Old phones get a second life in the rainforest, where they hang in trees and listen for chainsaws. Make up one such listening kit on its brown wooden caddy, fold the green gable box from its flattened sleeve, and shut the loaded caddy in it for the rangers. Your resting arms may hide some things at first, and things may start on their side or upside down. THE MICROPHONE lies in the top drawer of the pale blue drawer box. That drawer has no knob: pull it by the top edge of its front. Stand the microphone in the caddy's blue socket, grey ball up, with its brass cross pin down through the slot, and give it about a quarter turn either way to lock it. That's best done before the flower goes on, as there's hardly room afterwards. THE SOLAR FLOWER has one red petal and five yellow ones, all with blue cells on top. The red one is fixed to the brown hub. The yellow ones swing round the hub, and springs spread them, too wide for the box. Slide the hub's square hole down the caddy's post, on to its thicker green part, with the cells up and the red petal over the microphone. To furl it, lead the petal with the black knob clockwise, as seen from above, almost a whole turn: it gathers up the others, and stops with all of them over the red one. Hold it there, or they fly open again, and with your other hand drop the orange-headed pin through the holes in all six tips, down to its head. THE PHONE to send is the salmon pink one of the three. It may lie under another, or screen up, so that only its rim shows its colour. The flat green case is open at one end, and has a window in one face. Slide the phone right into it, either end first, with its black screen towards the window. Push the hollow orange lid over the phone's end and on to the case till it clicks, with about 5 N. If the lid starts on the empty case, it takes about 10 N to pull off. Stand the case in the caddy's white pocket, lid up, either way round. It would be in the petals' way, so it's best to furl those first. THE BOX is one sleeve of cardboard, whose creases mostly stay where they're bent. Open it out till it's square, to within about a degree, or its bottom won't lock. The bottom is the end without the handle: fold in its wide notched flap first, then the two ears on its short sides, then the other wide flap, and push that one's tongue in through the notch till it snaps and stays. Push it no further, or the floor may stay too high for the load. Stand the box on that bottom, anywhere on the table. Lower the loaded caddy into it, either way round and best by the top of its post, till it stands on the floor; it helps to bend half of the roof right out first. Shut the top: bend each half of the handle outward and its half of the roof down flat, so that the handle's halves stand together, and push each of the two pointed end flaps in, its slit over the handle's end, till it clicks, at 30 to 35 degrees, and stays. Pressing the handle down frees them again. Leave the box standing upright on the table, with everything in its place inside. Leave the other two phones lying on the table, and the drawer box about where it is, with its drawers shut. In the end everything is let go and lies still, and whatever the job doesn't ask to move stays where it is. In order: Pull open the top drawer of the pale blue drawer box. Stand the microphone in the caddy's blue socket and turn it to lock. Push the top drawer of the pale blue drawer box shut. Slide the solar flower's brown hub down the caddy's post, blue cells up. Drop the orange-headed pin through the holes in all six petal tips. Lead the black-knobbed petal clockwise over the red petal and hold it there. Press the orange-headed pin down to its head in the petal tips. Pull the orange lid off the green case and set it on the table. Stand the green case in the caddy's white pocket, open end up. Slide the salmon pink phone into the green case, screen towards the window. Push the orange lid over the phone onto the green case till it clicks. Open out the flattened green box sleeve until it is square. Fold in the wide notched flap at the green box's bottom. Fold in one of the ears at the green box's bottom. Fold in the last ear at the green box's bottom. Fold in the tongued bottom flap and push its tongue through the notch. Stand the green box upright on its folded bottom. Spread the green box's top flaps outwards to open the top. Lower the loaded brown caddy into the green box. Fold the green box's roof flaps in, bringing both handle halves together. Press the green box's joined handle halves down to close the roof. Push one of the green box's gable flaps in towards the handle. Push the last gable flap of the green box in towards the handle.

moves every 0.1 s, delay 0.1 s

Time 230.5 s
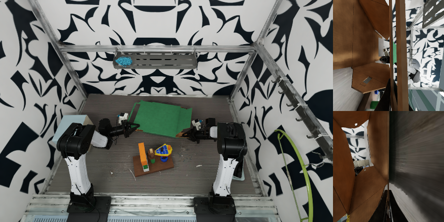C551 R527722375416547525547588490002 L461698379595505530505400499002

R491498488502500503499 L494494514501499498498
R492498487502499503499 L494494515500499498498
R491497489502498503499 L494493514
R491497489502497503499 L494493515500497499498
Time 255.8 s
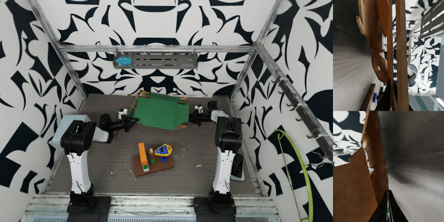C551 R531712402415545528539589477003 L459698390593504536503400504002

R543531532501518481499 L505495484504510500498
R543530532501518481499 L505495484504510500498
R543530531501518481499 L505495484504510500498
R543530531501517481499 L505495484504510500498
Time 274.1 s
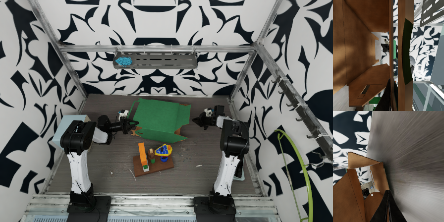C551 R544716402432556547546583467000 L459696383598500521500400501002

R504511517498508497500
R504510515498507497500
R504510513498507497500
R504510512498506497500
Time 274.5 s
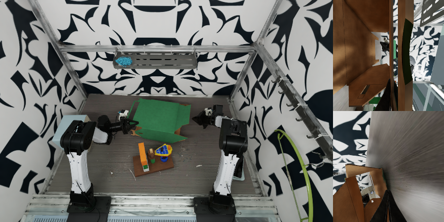C551 R545718406435557550544582464000 L459696383598500521500400501002

R503511512499506497500
R503510511499505497500
R502509508499504497500
R502507505499503497500
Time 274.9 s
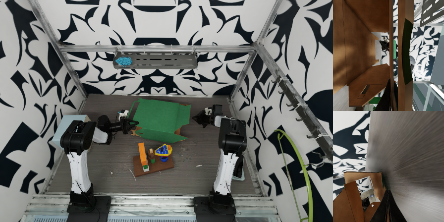C551 R546719409438558552543581462000 L459696383598500521500400501002

R502506504499502498500
R501506503499502498500
R501506503499502498500
R501505502
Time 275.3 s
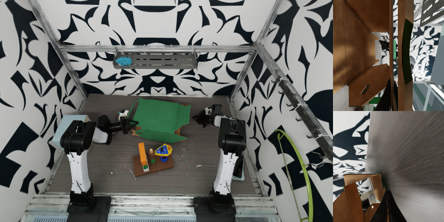C551 R546719409439558553543581461000 L459696383598500521500400501002

R501504501
R501502501
hold
hold
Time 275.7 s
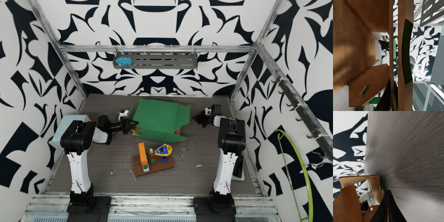C551 R546721410440560553544580460000 L459696383598500521500400501002

hold
hold
R492503505
R484506510
R478510510
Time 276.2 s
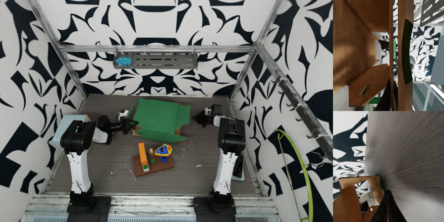C551 R545721411440560553544580460000 L459696383598500521500400501002

R477513507501500501500
R481501505506501507500
R484489505511501513500
R483482503513501516500
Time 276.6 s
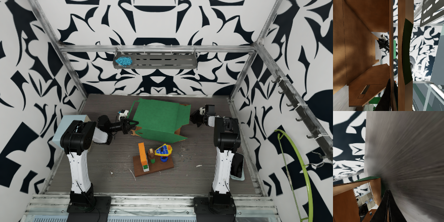C551 R538724413439557554543582462000 L459696383598500521500400501002

R477476502514499517500
R475476503515504516500
R474479502515508514500
R475483502513512512500
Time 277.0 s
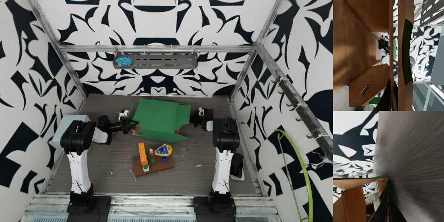C551 R533721414435543563530590469000 L459696383598500522500400501002

R478484506513514511500
R479484508516511512500
R479486507519507514500
R485488504516504511500
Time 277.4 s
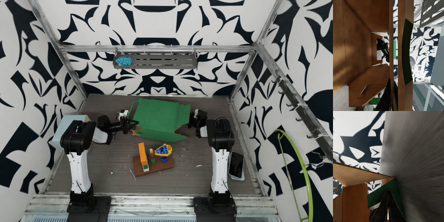C551 R525720416439530573518595476000 L459696383597500522500400501002

R491487500511502508500
R495484498508500505500
R496487497506499503500
R509486493504498501500
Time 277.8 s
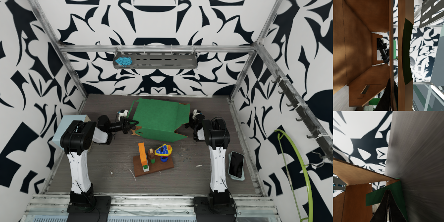C551 R524719417440519578510598484000 L459696383597500523500400501002

R522485489503497501500
R532478487502495501500
R540465489503495501500
R535458492504495500500
